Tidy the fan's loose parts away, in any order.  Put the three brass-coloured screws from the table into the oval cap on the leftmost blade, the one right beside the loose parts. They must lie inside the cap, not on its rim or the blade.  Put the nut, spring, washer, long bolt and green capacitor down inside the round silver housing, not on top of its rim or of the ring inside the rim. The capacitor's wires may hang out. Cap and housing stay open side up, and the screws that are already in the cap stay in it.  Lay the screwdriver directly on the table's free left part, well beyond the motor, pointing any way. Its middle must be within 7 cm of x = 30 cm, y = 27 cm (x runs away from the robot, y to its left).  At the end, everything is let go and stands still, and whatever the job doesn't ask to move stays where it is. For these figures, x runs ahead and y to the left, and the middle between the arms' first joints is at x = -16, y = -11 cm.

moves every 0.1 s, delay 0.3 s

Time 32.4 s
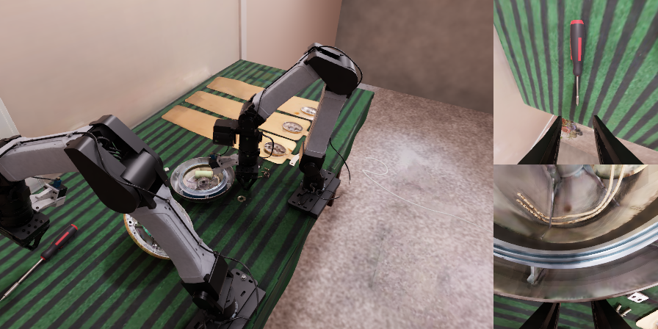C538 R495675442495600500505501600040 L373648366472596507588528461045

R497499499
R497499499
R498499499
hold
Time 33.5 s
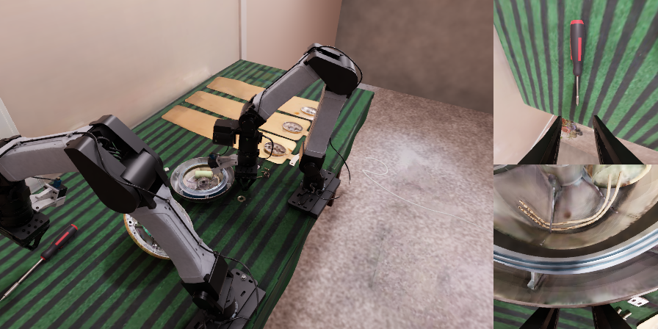C538 R494675443493600500505500600040 L373648366472596507588528461045

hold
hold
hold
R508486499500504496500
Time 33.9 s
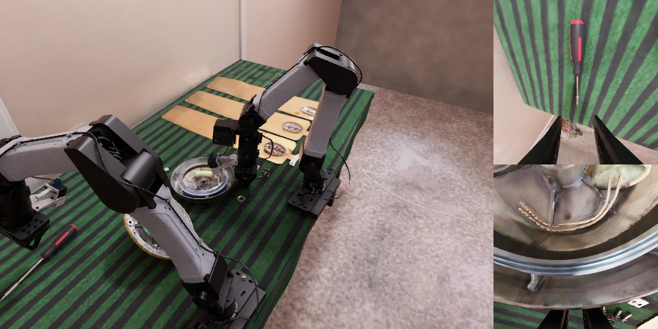C538 R494675443493600500505500600017 L373648366472596507588528461045

R515471498499507494500
R510458485499520493514
R499451473500531495514
R491459463500532496517
R491470462500532495510
R498484476500524495505
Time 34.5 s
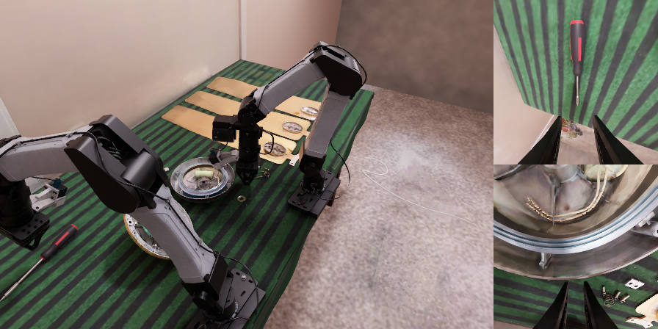C538 R494667438497600499516501599030 L373648366472596507588528461045

R502492490501517496500
R504494499501511498500
R502494501501506499500
R501494502501504500500
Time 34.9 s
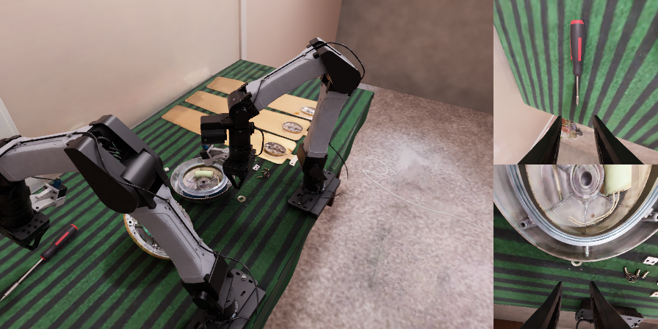C538 R491661428499600498537502593040 L373648366472596507588528461045

R500494502
R499494501
R498495501
R498496501
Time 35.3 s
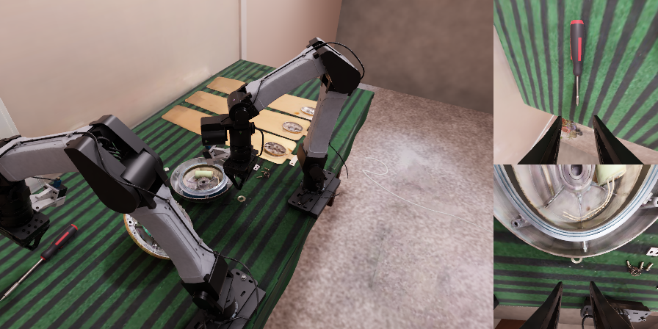C538 R492661428501600499542501591040 L373648366472596507588528461045

R499498502
R499498501
hold
hold
